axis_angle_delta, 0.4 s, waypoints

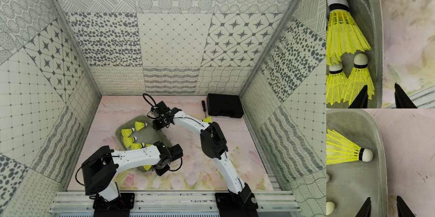R 419 105 56, 25 42 -87, 60 -77 -21, 37. L 153 91 67, 15 13 -98, -78 -59 -20, 38. Camera -106 62 878, 63 0 -77, 0 -100 0

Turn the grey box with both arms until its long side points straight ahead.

right position: 1.1 1.5 -0.4; rotation: 0.69 -0.72 -0.06 2.5; gripper: 3.6
left position: 0.7 0.1 -1.8; rotation: -0.93 -0.33 -0.16 0.7; gripper: 3.7
